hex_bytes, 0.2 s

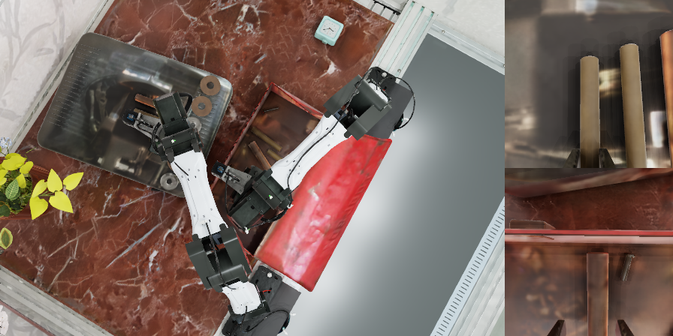R -32 1239 93, -37 91 18, 48 2 87, 37. L -233 1181 218, -47 85 22, 39 -2 92, 14. Camera 1292, 0 99 11, 100 0 0

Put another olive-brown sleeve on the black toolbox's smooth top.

8027F78028008008009B38048017FD800800800FFF
